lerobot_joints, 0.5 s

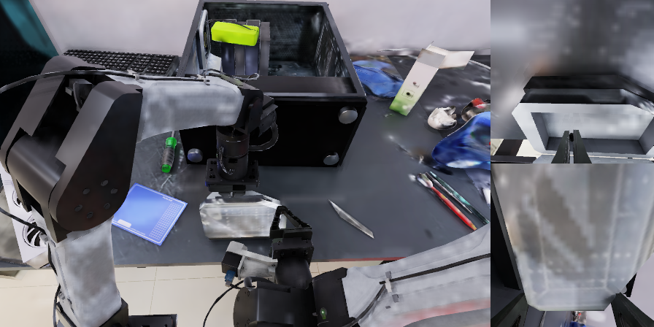R joints 88 72 13 -6 75 -25, 170 -69 85, 97 7 -24, 24 0 97, 79. L joints -38 110 80 -68 3 -38, 247 24 61, -13 4 -99, -1 -100 -4, 5. Camera -67 10 564, 63 -3 -77, -3 -100 1
{"right_j1.pos": 87.5, "right_j2.pos": 72.0, "right_j3.pos": 13.4, "right_j4.pos": -5.9, "right_j5.pos": 74.7, "right_j6.pos": -25.0, "right_grip.pos": 86, "left_j1.pos": -38.5, "left_j2.pos": 109.7, "left_j3.pos": 80.5, "left_j4.pos": -68.0, "left_j5.pos": 2.7, "left_j6.pos": -37.6, "left_grip.pos": 6}

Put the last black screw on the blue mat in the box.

{"right_j1.pos": 87.5, "right_j2.pos": 72.0, "right_j3.pos": 13.4, "right_j4.pos": -5.9, "right_j5.pos": 74.7, "right_j6.pos": -25.0, "right_grip.pos": 76, "left_j1.pos": -39.2, "left_j2.pos": 110.3, "left_j3.pos": 77.3, "left_j4.pos": -63.7, "left_j5.pos": 4.2, "left_j6.pos": -37.0, "left_grip.pos": 0}
